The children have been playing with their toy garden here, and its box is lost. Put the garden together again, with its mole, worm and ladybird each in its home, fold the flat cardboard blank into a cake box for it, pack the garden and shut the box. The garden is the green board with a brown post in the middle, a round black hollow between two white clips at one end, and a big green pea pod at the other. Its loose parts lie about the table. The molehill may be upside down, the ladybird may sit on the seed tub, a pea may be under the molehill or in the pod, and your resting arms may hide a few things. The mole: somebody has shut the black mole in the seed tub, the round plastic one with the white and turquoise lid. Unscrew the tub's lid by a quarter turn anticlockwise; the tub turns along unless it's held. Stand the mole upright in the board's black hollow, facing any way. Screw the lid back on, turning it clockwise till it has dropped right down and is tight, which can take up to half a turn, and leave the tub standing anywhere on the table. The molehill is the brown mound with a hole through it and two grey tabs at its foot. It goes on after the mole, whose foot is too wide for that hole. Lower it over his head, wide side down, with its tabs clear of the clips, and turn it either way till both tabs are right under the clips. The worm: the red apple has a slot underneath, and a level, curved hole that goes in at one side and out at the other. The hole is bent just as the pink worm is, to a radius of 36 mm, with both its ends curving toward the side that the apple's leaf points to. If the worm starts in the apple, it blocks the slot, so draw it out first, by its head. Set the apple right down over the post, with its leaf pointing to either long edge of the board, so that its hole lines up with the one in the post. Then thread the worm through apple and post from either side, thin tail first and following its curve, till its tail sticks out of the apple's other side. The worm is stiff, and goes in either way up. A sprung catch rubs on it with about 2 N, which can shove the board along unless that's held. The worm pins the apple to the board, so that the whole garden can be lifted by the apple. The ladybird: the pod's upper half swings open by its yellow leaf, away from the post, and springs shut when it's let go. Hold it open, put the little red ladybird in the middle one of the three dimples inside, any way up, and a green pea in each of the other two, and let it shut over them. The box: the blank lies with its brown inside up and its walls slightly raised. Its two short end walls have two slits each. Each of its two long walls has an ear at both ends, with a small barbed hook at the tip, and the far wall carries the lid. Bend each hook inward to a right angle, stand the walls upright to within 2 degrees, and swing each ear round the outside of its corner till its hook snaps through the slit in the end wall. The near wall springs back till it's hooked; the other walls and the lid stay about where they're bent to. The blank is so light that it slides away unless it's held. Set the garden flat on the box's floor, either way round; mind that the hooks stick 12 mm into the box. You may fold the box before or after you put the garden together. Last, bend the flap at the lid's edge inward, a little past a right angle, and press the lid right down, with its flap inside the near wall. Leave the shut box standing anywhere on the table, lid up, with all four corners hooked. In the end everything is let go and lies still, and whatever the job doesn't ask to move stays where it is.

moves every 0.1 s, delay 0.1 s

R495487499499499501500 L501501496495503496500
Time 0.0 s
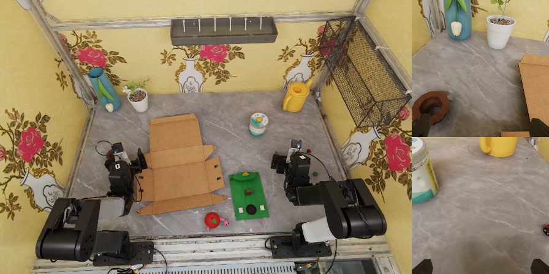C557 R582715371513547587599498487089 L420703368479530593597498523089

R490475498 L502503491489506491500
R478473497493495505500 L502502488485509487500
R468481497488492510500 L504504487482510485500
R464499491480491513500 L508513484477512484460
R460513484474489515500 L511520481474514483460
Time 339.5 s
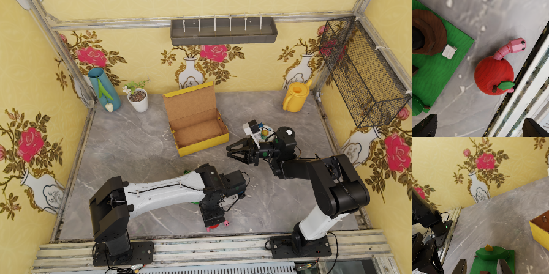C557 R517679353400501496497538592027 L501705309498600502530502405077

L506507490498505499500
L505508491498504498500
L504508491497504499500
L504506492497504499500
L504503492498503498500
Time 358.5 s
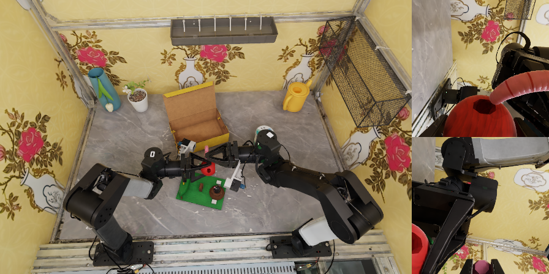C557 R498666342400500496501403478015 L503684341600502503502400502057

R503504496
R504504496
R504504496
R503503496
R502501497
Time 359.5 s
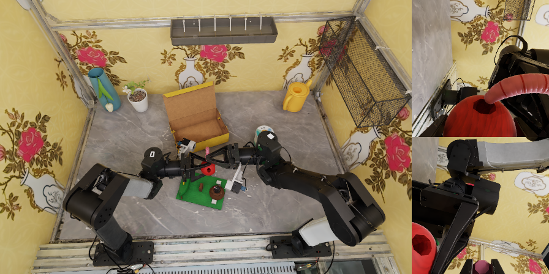C557 R499667340400501496500403474015 L503684341600501504501400502057

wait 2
R514498500
R528496500
R535498501495503497490
R534501499491504494490
R523509496485506491490 L499503500497497506490
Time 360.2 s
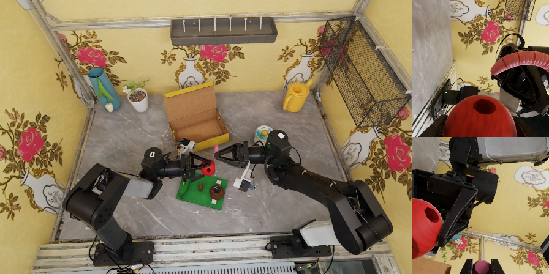C557 R508665342400502500498403475015 L503684341600502504501400502057

R516518497480508488490 L497506501494494512490
R510525500476510486490 L496509501491491518490
R509527504475513485490 L495515502489489521490
R510523507477515485490 L496522503486488524490
R510518507478515485490 L495525504485488526490
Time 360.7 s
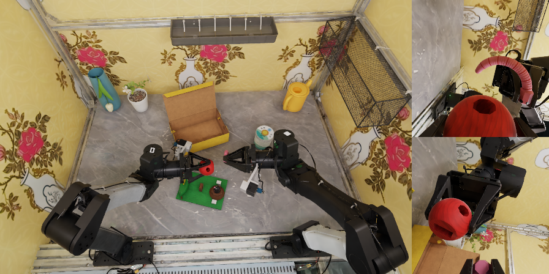C557 R514670340402517509483401498015 L501683340598515513514401509057

R511516507479515484490 L494525504485488527490
R511516507479515484490 L492523503485488527490
R511518505479515483490 L491522502485488526490
R511520503479515483490 L489521500486488526490
R512520502479515482490 L489519500486488526490
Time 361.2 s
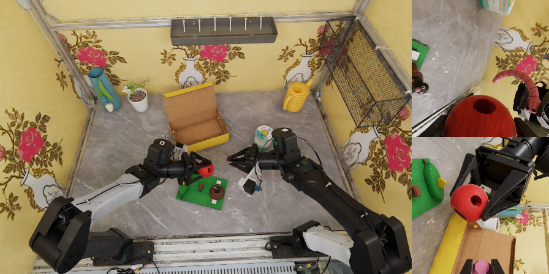C557 R518676343410539520466409524015 L500688341587545521538412530057

R513520502480515482490 L488517500486487526490
R513520502481515481490 L488515500486487525490
R514523502481515480490 L487517500485486525490
R515525502481515478490 L486521499484486526490
R516525502482515478490 L486523499483486527490
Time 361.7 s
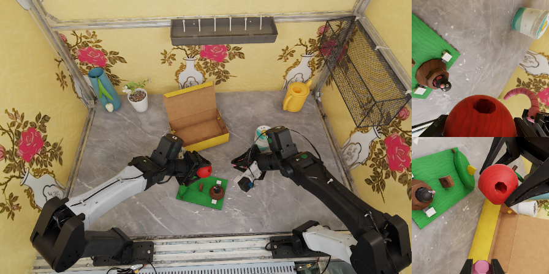C557 R523683343426563524453426547015 L498691341568569524554430547057

R516524502483514477490 L485522498483486527490
R517524502483514477490 L485520497484486527490
R517523502484514477490 L483519496484486527490
R517522501484514477490 L483519495484485527490
R518522499484514477490 L482519495484485527490
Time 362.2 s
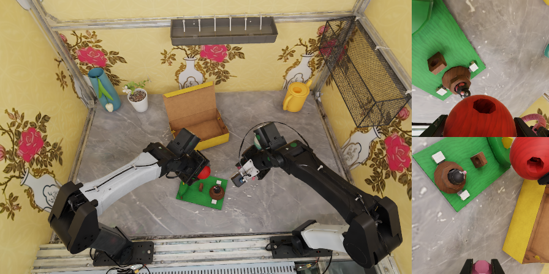C557 R528692344450584520444451566015 L496695342543588519562456565057

R518521499485514477490 L481519493484485528490
R518521499485514477490 L480519492484486528490
R518521498485514477490 L479519491484486528490
R517519498486513478490 L481525489485488525490
R516517498487512480490 L484528488488490521490
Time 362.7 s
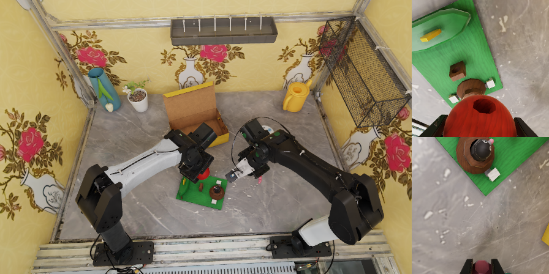C557 R533700345478597511445478580015 L495699343517598509559482579057

R514513497489510483490 L486528487489492518490
R510508496492507488490 L489520490492494514490
R507505496494505491490 L492516493494496510490
R504502496495503493490 L493514494496497508490
R502502497495503495490 L494514494496498507490
